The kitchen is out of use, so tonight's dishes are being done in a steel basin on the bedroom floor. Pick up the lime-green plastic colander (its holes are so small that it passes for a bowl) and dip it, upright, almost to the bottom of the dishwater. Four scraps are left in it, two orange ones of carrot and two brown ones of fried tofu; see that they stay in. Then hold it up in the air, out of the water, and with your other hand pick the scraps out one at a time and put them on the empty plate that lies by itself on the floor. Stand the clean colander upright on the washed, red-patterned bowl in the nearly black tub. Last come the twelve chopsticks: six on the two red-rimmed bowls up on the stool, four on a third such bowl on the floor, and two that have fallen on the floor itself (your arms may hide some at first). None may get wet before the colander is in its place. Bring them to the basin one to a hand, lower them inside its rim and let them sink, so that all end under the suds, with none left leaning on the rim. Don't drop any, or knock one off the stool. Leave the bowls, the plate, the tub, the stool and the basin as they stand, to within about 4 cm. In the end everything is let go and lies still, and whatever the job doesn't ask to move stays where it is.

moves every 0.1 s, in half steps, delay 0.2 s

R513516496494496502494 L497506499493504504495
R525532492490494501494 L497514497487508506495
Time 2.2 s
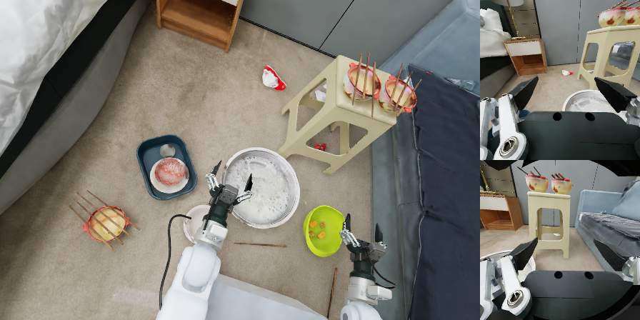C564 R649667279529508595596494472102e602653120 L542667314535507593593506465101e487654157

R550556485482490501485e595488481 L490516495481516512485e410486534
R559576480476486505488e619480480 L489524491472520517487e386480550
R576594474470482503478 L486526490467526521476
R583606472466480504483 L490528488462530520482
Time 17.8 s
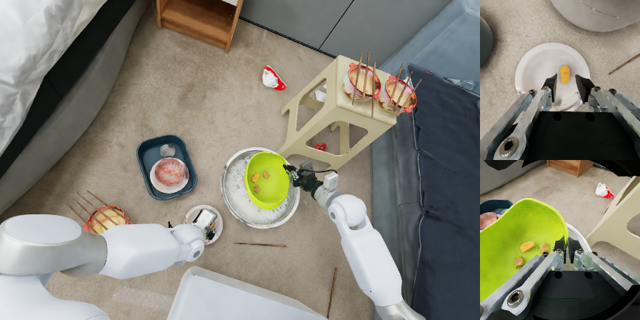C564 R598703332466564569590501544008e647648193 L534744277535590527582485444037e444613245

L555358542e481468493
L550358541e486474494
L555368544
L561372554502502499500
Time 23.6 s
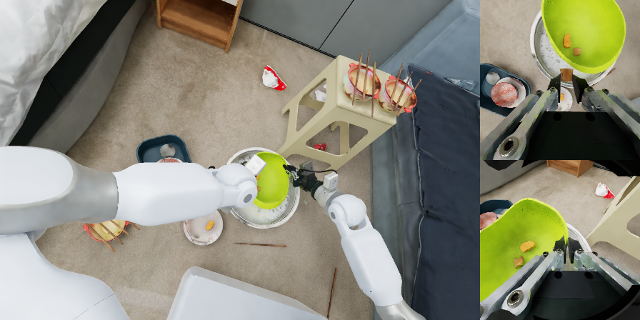C564 R598703332466564569590501544008e647648193 L551696301532592524575492434023e450586261

L441620458
L446630467
L447630472
L451622477
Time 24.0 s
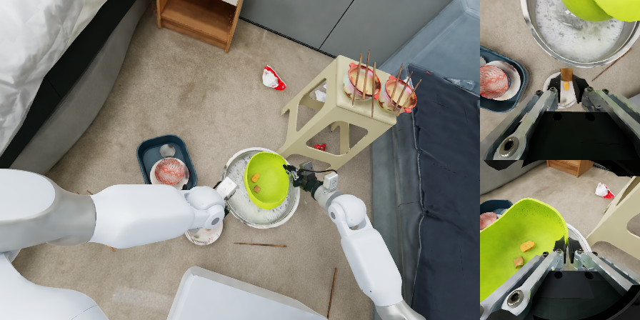C564 R598703332466564569590501544008e647648193 L538716290532592522573491432023e445590255

L452614481
L464594490e515552495
L473578494e513550494
L486564502
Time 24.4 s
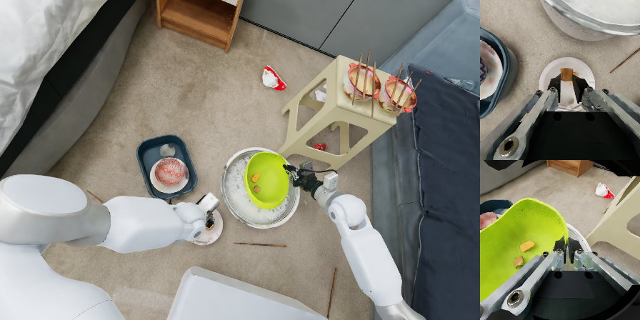C564 R598703332466564569590501544008e647648193 L530740285532593521573491432023e449600256

L491560505
L494542508
L494528506
L494512508501498502515
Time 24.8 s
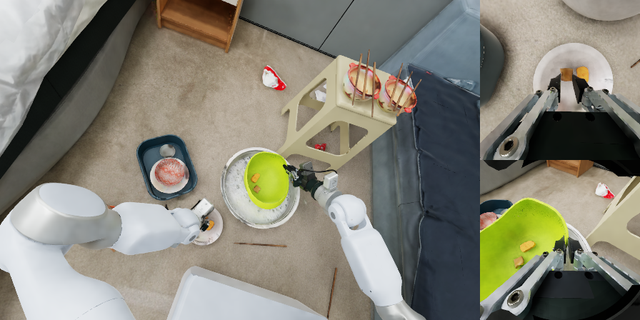C564 R598703332466564569590501544008e647648193 L528752284531593521573491433023e452608256

L497504505500500500515
L497480505500500500512
L497458505
L507426508
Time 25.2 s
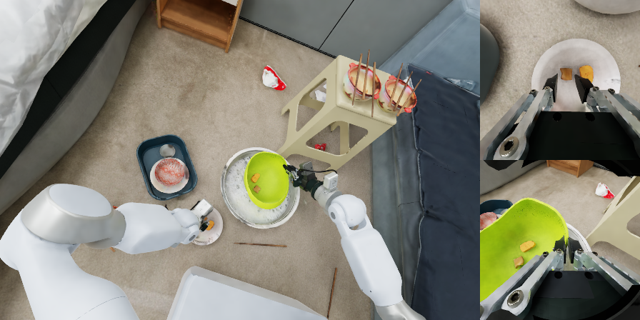C564 R598703332466564569590501544008e647648193 L527754284531593521573491433035e453609256

L517404507e455458476
L534380517e454456474
L546368519
L555360523
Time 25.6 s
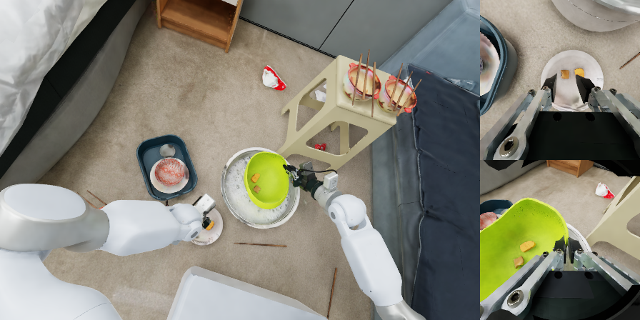C564 R598703332466564569590501544008e647648193 L528739285529593521574492433037e447601254

L555362523
L559368528500498500500
L566372532499496503500
L589396544494486508500
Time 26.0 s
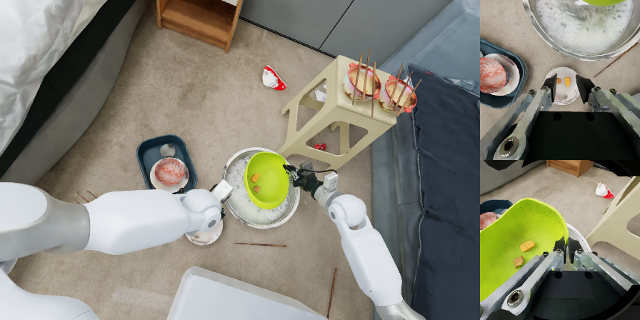C564 R598703332466564569590501544008e647648193 L537713289529594520574491434037e443593253

L606420553488476514500
L614456563483470518500
L609482575482464522500
L588500567483466520500
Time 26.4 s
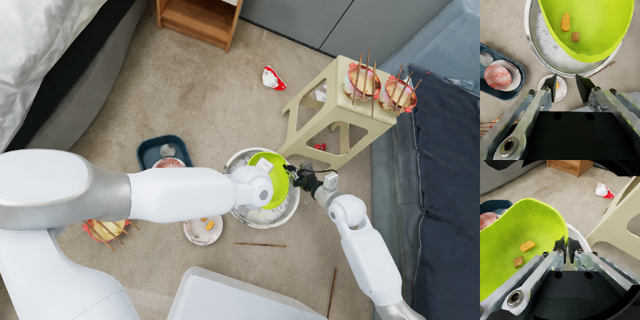C564 R598703332466564569590501544008e647648193 L556694296519597514583492445037e458591265

L571500562486470517500
L538502547491478513505e589494523
L527500533496486508505
L501502523499492504500
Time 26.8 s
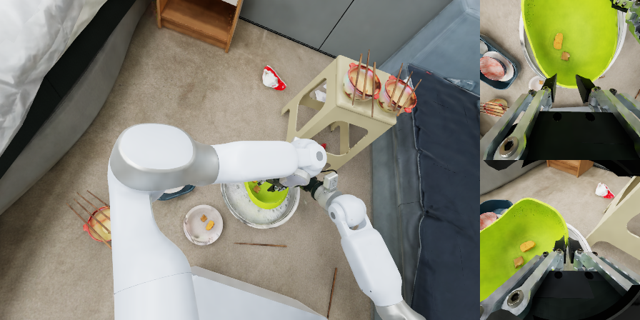C564 R598703332466564569590501544008e647648193 L574694305504600504593498463038e486592278

L499502511
L496500508
L497500505
L497500505
